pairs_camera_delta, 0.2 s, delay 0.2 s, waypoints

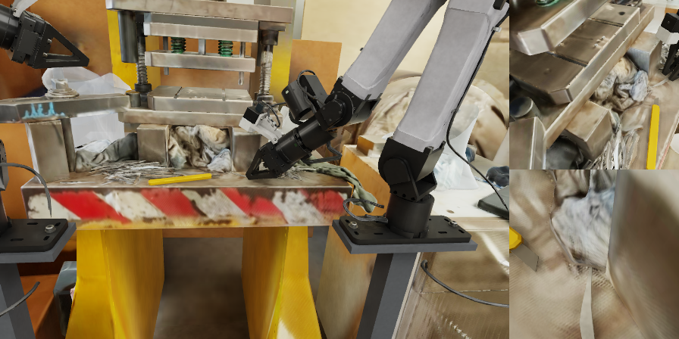R -3 6 692, -71 46 53, 44 -29 85, 18. L -291 -185 529, 65 15 75, 62 47 -63, 29. Camera 274, 6 -93 -37

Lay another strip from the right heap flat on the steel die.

R: position x=-5 y=+6 z=-1 rotation rx=-0.8 ry=-0.7 rz=-1.4 grip=+1 | L: position x=+0 y=+1 z=+0 rotation rx=+0.1 ry=-0.1 rz=+0.1 grip=-1
